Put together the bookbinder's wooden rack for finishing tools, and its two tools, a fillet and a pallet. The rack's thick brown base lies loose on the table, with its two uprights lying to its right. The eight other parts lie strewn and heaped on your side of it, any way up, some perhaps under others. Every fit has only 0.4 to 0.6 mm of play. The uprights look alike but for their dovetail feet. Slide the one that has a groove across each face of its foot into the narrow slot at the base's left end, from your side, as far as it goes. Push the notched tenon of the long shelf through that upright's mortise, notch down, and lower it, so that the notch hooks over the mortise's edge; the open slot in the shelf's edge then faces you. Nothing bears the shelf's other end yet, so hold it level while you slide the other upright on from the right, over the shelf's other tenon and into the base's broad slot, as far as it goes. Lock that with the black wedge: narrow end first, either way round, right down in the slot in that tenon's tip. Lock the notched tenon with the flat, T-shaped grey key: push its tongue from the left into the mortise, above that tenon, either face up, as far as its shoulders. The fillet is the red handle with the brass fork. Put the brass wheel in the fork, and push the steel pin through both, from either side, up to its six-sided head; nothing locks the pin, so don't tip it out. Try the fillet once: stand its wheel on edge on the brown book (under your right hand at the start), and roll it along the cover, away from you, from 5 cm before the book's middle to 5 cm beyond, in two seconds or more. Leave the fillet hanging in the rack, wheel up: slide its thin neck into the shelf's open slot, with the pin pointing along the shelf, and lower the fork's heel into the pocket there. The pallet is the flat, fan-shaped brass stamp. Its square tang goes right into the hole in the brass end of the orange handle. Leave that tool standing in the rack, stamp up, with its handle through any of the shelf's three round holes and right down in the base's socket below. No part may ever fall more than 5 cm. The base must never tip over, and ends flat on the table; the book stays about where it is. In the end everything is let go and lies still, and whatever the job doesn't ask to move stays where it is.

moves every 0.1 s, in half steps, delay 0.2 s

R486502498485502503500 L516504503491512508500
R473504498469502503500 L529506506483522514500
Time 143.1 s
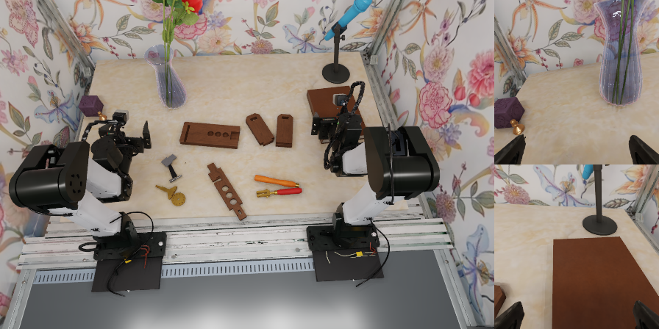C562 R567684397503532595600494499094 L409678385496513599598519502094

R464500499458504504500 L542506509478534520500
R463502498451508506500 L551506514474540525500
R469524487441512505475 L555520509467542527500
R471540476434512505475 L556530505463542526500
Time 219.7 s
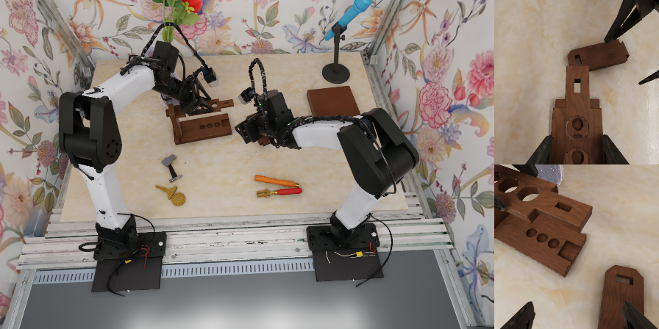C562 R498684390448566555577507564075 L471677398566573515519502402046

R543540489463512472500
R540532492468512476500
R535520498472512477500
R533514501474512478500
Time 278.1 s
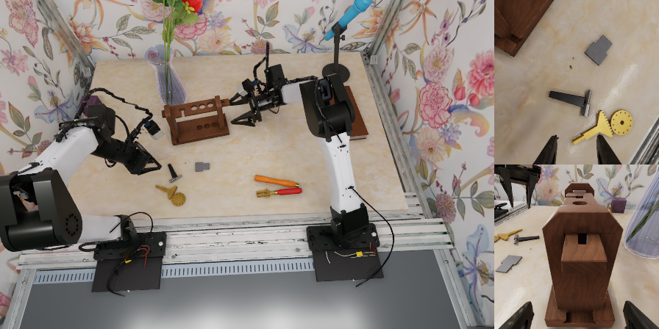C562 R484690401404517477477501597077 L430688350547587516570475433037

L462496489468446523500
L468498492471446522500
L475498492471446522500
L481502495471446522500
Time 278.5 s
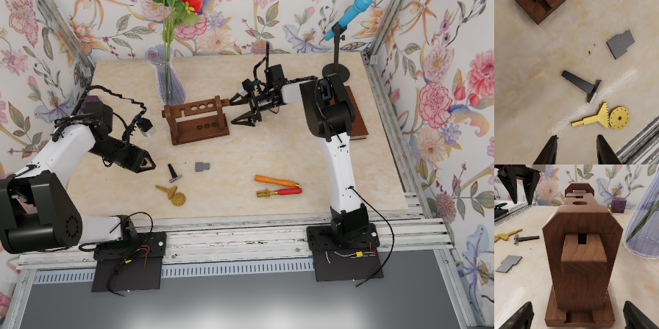C562 R484690401404517477477501597077 L426687349535593512587472459037

L484504497469446524500
L490508499468444523500
L493510499468444523500
L497510500469442524500
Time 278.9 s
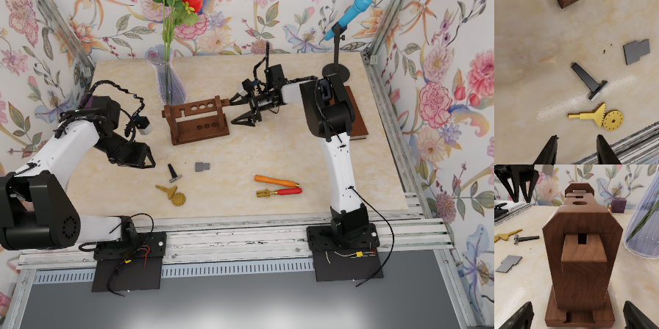C562 R484690401404517477477501597077 L427686350527596508595475480037

L500510503471442525500
L501510506475450524500
L499510504478456520500
L497510503482462519500
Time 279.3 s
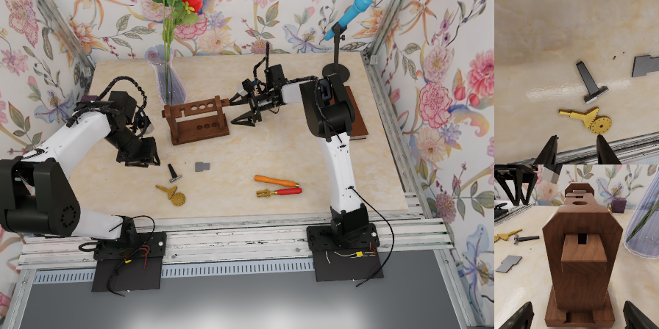C562 R484690401404517477477501597077 L430687351519598499598481509037

L496508502483466520500
L500510503485470518500
L503510505485470518500
L506512505483472517500
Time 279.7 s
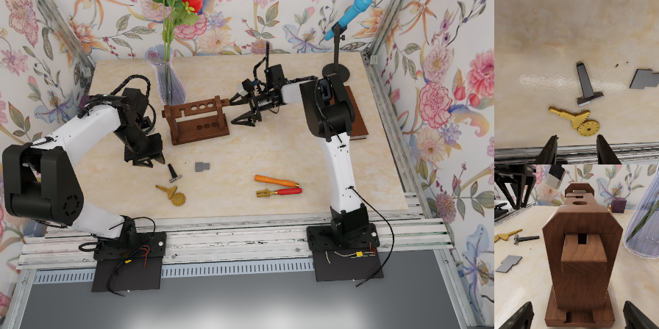C562 R484690401404517477477501597077 L433688351516598494596485523037

L507512504482472519500
L504522501485474518500
L500528500489480517500
L494532498492484516500
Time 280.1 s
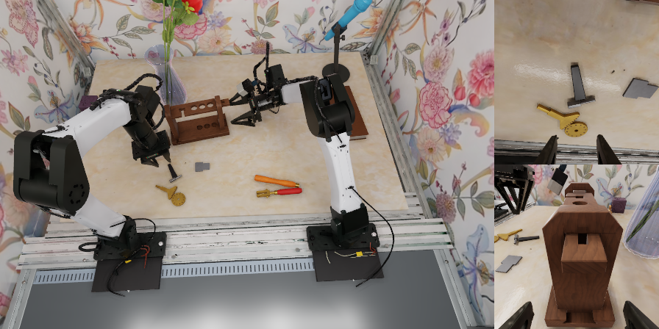C562 R484690401404517477477501597077 L437690353514598489593490535037

L490526499496488515500
L490526499496492515500
L488528498494492513500
L488532495494494513500
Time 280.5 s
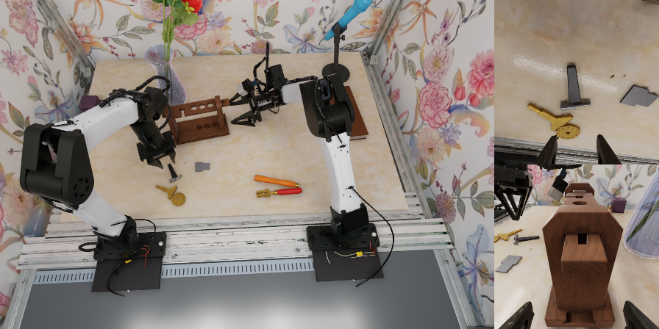C562 R484690401404517477477501597077 L439692353513598487591493542037

L488534495494494513500
L490534494494494513500
L488532493494496513500
L485526493494496513500
